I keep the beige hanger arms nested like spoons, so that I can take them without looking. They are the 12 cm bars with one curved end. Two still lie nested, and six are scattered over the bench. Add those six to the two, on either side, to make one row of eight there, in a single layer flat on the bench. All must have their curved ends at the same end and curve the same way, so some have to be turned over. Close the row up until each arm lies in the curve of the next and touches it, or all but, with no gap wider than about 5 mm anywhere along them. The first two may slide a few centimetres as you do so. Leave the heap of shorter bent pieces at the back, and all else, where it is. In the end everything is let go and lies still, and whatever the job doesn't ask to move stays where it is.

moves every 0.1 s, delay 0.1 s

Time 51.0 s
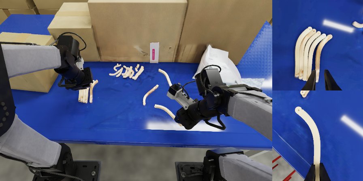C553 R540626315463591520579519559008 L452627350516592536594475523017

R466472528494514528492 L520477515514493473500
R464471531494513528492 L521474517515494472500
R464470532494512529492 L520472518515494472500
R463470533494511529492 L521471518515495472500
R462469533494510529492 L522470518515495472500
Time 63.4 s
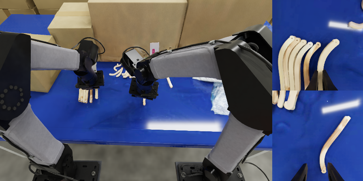C553 R513627342502594534598505481037 L458635356502593537599494511009

R509508496497500493500 L497514489495500502492
R508508496497500493500 L496514489494500502492
R508509496497500493500 L496514489494500502492
R507508496497500494500 L497513490495500502492
R504505497498500496500 L497509491496500502492
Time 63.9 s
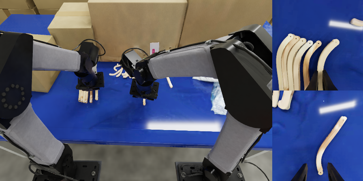C553 R514629342507594532598500480037 L458638354501594534599495511009

R501501498 L498504495
L499501498
hold
hold
hold
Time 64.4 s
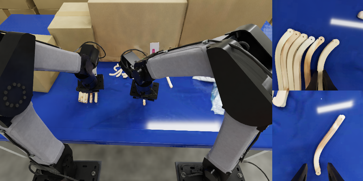C553 R515629341509594532598497480037 L457639354500594533599496511009

R499505499 L497500498499502500492
R497508498 L494499497500503500492
R497512498 L491499497
R498512499 L491499498
R500511500 L491498498
R500510500 L491499498
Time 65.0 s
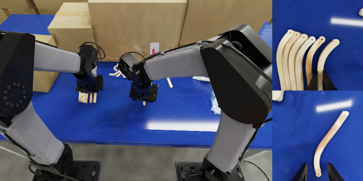C553 R514631340510595531598496482037 L455639353500594533600498508009

R500510500 L490499498
R501509500 L492499498
R501508499 L495499497
R501506499 L499499497
R501506499 L500500497
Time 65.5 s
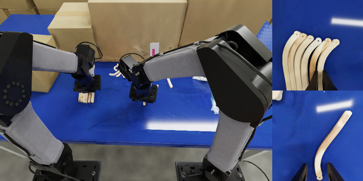C553 R514632341510595531598496481037 L454639354499594533600498507009

R501506499 L501501497
R501506499 L501501497
R501505499 L501501497
R500502500 L501501497
L501501496
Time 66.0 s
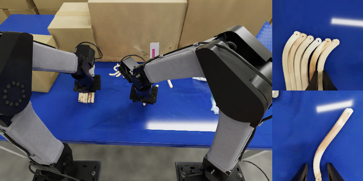C553 R514634340509595531598497481037 L454639354499594533600498507009

L501501496
L501500496
L500500496
L500500496
L500500496
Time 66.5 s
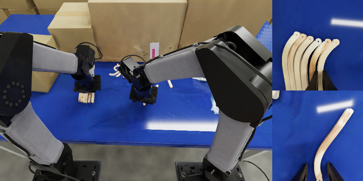C553 R514634340509594532598497480037 L454639354500594534600498507009

L500500497
L500500498
hold
hold
hold
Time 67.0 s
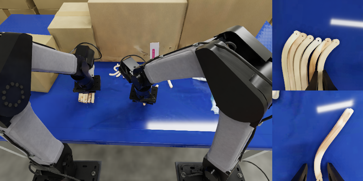C553 R514634340509594532598497480037 L454639354501594534600497508009

hold
R501500500500500500463 L500499499499500500514
R501500500500500500463 L500500499499500500509
R500500500500499500485 L500499499500500500506
R500500500500499500491 L500498503
